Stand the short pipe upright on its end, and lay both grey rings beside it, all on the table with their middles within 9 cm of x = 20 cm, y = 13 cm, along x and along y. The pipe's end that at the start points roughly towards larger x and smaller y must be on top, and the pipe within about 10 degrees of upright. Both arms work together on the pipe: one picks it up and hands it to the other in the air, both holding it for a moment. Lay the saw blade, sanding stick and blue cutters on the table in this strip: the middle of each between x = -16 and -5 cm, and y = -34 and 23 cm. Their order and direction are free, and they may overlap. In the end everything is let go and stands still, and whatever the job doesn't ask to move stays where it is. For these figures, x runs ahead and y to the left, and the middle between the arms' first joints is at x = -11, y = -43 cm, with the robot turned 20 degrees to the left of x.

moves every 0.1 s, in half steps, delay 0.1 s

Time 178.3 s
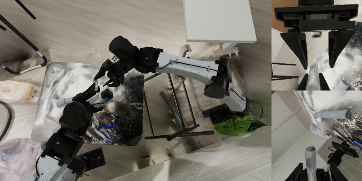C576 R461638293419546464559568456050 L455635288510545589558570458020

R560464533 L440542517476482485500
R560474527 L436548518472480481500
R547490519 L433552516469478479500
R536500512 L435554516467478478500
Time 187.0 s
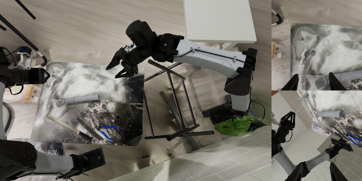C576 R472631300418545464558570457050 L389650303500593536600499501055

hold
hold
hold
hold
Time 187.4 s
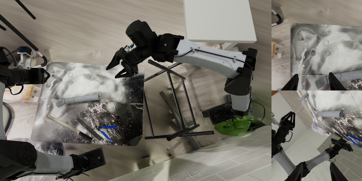C576 R472631300418545464558570457050 L389650303500593536600499501055

hold
hold
hold
hold
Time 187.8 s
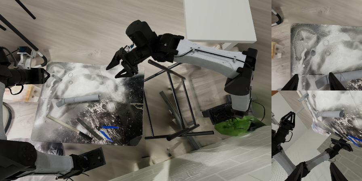C576 R472631300418545464558570457050 L389650303500593536600499501055

hold
hold
hold
hold
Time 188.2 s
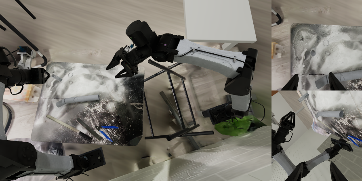C576 R472631300418545464558570457050 L389650303500593536600499501055

done
